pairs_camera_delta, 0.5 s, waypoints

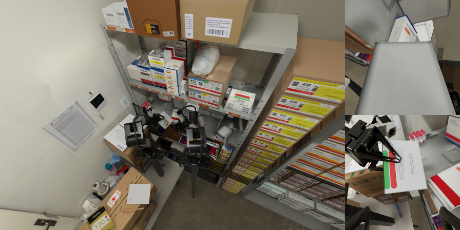R 23 62 1152, -73 -6 68, 63 -47 62, 93. L -84 41 1202, 76 -3 65, 50 -61 -61, 63. Camera 1078, -11 -61 -78

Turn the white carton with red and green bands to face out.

R: position x=+0 y=-1 z=-1 rotation rx=+0.3 ry=+0.0 rz=-0.1 | L: position x=+6 y=+1 z=-7 rotation rx=+1.5 ry=+2.9 rz=-0.1 grip=-4
